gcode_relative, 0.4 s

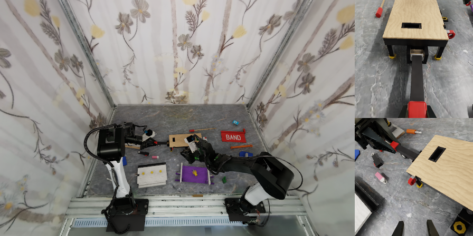R 271 12 87, 44 71 -54, 66 -67 -34, 24. L 360 198 42, 5 -88 -47, -100 -7 3, 19. Camera -127 63 893, 64 -2 -77, -1 -100 1

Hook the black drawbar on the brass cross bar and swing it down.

T1 G91 G1 X0.0 Y0.0 Z0.0 A0.0 B0.0 C0.0 S23.7
T2 G91 G1 X-0.5 Y0.0 Z-4.3 A0.0 B0.0 C0.0 S17.1
